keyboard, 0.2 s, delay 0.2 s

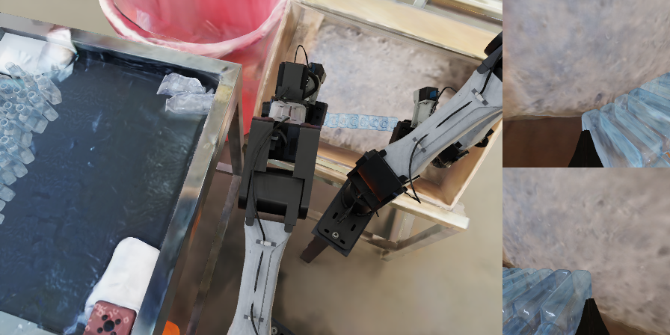R 358 817 431, -14 71 70, 98 22 -3, 0. L 160 818 469, 51 76 41, 83 -31 -45, 0. Camera 732, 0 93 37, 100 0 0

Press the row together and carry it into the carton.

R> d8 f7 s6 e3 l1 L> d3 f7 w2 e1
